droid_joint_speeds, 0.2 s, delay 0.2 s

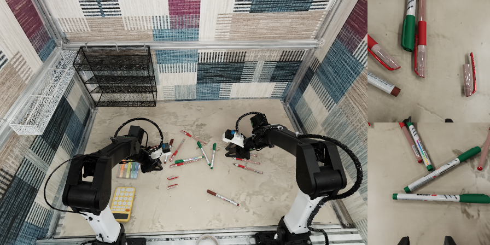R joints 7 104 67 -37 -45 -65, 353 -151 81, 10 71 -69, 98 -20 -6, 31. L joints -9 100 60 -39 32 63, 313 165 52, 5 -54 -84, -97 -22 8, 28. Camera -113 56 880, 63 -1 -78, -3 -100 -1

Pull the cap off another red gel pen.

[0.02, -0.01, -0.01, 0.01, 0.01, 0.02, 0.67, -0.04, -0.03, -0.02, -0.01, -0.05, -0.02, 0.70]
